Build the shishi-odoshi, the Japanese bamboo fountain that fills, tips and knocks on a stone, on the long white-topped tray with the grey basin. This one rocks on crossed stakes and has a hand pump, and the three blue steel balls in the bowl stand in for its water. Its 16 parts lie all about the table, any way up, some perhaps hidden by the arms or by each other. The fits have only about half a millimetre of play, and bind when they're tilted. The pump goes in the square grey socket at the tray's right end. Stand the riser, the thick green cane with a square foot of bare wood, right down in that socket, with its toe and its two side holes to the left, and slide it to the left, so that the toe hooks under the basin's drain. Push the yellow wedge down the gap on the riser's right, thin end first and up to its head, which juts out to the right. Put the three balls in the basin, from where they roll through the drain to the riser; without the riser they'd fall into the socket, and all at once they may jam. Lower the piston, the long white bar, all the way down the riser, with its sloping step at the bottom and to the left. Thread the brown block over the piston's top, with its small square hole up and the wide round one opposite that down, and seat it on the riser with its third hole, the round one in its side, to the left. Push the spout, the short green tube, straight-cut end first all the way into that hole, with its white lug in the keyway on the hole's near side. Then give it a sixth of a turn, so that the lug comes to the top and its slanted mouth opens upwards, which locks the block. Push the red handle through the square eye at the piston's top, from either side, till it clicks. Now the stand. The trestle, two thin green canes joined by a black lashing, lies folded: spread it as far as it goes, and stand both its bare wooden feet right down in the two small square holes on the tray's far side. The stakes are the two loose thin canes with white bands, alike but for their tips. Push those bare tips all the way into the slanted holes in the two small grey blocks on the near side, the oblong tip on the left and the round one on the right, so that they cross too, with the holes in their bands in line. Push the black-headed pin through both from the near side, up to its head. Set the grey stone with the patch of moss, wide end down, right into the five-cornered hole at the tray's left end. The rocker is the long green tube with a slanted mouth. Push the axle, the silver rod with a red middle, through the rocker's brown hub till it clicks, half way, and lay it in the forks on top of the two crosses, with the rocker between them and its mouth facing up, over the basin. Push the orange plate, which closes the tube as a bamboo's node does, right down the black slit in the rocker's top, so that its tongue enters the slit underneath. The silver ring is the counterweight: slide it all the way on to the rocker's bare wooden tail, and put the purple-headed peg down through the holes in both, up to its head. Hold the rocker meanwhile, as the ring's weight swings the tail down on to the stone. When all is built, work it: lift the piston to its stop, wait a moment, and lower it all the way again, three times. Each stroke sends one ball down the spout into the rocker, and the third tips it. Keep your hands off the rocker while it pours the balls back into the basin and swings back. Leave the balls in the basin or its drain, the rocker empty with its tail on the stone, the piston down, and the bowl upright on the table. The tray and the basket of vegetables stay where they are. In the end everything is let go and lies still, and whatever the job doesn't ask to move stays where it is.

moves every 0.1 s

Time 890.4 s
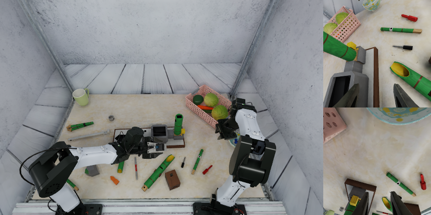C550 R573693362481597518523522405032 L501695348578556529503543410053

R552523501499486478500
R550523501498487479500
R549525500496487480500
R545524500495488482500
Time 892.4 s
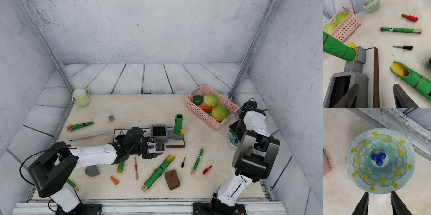C550 R600701362512598514552506415032 L501695348578556529503543410053

R510509501498500497500
R507505501
R504502501
hold
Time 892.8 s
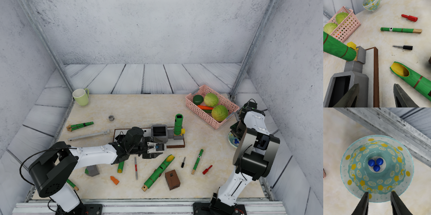C550 R602703363515598513552504415032 L501695348578556529503543410053

hold
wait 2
R500502501500496500494
R501505502499491500494
R502507503499488500500
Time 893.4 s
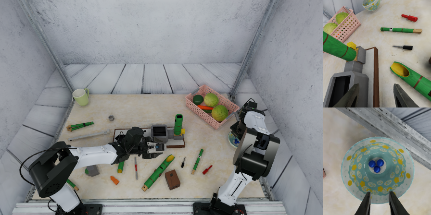C550 R602703363515598513555503417027 L501695348578556529503543410053

R502509503499486501500
R501511503500488501500
R500512503501490501500
R498519503501493502500
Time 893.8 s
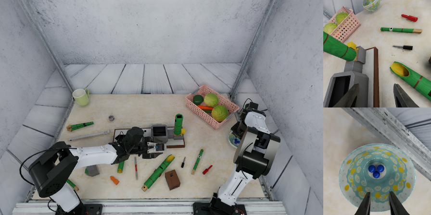C550 R605705364515598514564501423027 L501695348578556529503543410053

R497525501500496502500
R496524499499497503500
R496522499499498503500
R496518500500499503500
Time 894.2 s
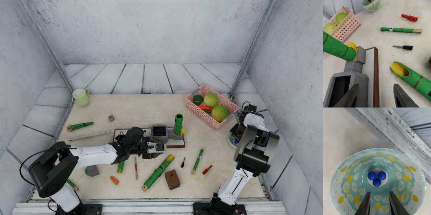C550 R605710365515598514566501425027 L501695348578556529503543410053

R496518499
R495518497500500503500
R495517497500500503500
R495516497500499503500
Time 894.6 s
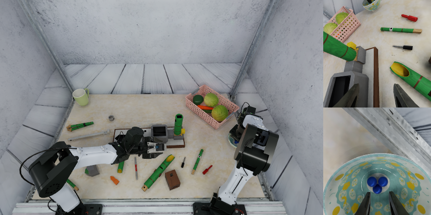C550 R606713365516598515566501425027 L501695348578556529503543410053

R495516498500499503500
R495516497499499503500
R494513496499500504500
R494510495499500504500
